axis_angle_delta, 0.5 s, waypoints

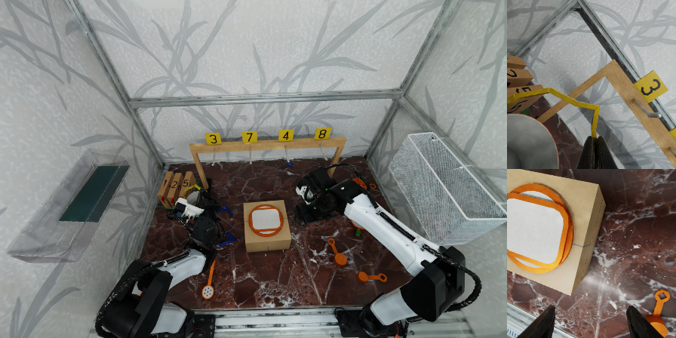R 297 -116 178, 18 29 -94, 30 -93 -22, 63. L 388 252 233, 95 31 10, 11 -59 80, 5. Camera -54 50 869, 65 1 -76, -2 -100 -3

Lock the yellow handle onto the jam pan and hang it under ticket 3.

right position: 0.0 0.0 0.0; rotation: 0.03 0.42 0.91 0.1; gripper: 6.4
left position: 1.6 -4.5 5.8; rotation: -0.29 -0.94 -0.20 11.5; gripper: 0.0
